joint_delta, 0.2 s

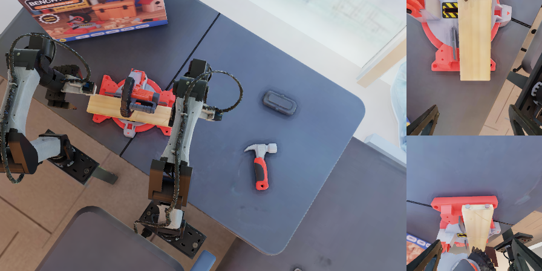R joints 22 107 92 -75 -16 90, 306 -36 134, -11 26 -96, -93 -38 1, 87. L joints 31 71 57 -78 19 99, 181 256 138, 14 -29 -95, -92 -38 -1, 88. Camera 75 -276 1355, 17 11 -98, 55 -83 0

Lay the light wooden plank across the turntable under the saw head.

R502493502496506497501 L500499503497498499499
